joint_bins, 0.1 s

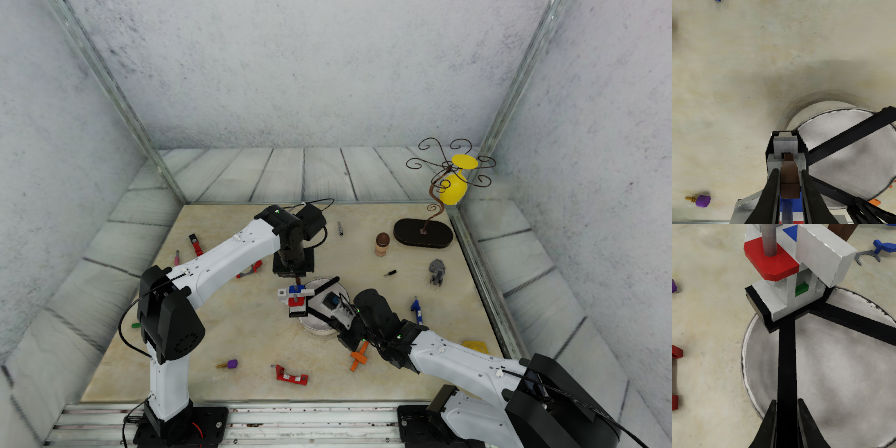R joints 43 71 26 5 -14 -11, 215 -50 86, 38 67 -63, 87 -49 0, 15. L joints -40 117 110 -77 -5 -42, 327 49 146, 13 0 -99, 5 -100 0, 12. Camera -55 -55 792, 66 -1 -75, -1 -100 0

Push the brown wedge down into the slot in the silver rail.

128 128 128 128 128 128 0 128 128 128 128 128 128 0
